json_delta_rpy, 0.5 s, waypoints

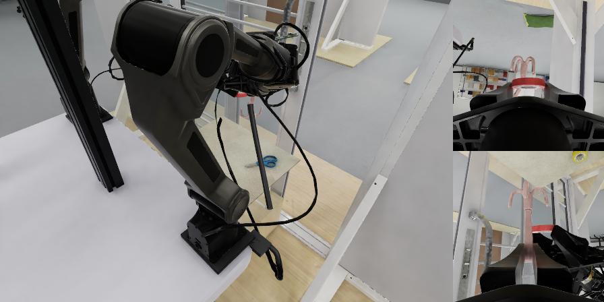R 274 -141 944, 52 63 -57, -77 64 0, 10. L 295 -71 905, 9 -89 -44, 98 15 -10, 49. Camera -211 -528 1276, 53 53 -66, 71 -70 1

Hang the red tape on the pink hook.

{"right": {"position": {"x": 0.0, "y": -0.2, "z": -0.1}, "grip": 0.00}, "left": {"position": {"x": 9.6, "y": 1.7, "z": -3.6}, "rotation": {"roll": 0.7, "pitch": 0.6, "yaw": 2.6}, "grip": 0.45}}
